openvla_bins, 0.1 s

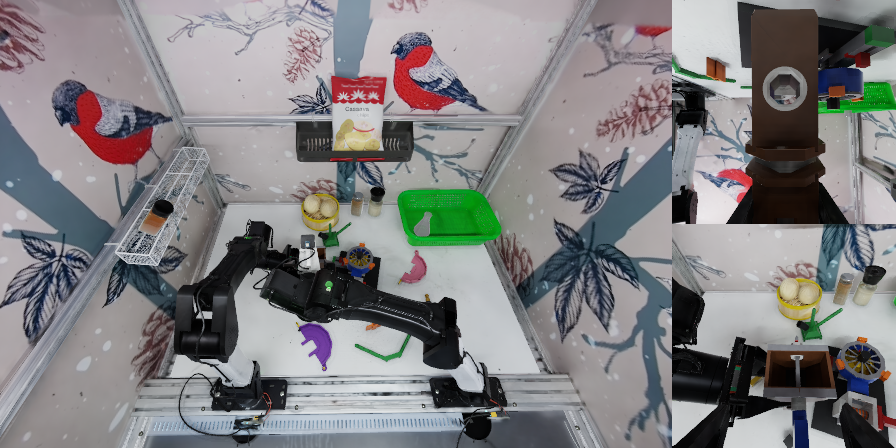R -70 106 718, -9 -34 94, 100 -3 9, 78. L -79 138 837, 89 25 39, -7 -77 63, 36. Camera 901, 1 -65 -76

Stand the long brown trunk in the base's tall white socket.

127 129 127 128 128 128 215 128 128 128 128 128 128 0
